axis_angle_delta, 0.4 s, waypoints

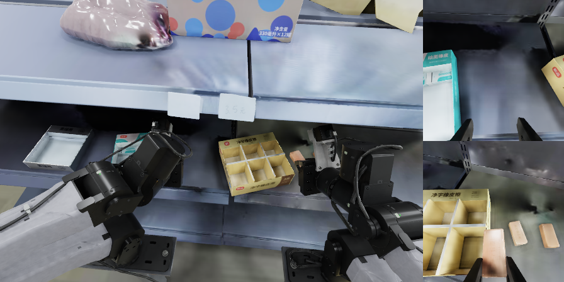R 213 -172 104, 80 21 -57, 28 -96 3, 26. L 196 161 93, 77 -7 -64, -3 -100 6, 49. Camera -125 41 574, 64 3 -77, 8 -100 2

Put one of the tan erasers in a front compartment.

right position: -0.7 2.3 -0.1; rotation: 0.88 -0.21 -0.42 2.8; gripper: 2.3
left position: -0.3 3.5 0.4; rotation: 0.69 -0.29 -0.66 4.3; gripper: 5.0
